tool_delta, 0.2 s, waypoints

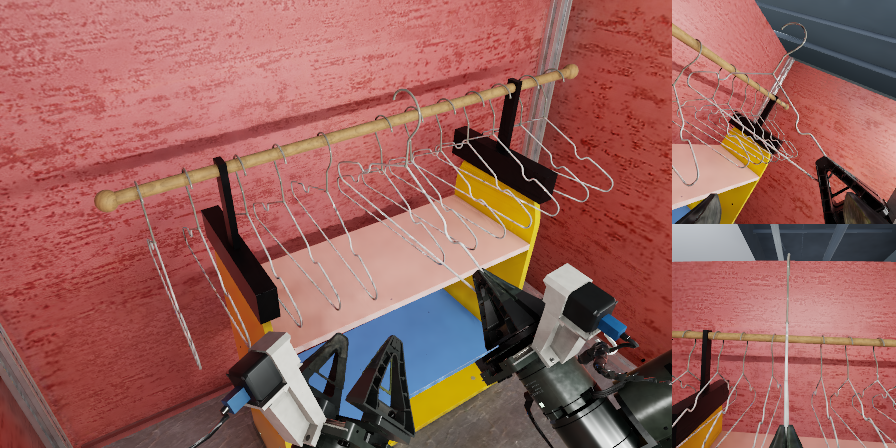R 143 352 392, -49 -46 74, 85 -5 52, 2. L 15 365 316, 39 -37 84, 68 -51 -53, 70. Camera 952, -2 57 82, 100 3 0

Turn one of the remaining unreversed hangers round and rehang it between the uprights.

R522550458543489531498 L500500499501500500499
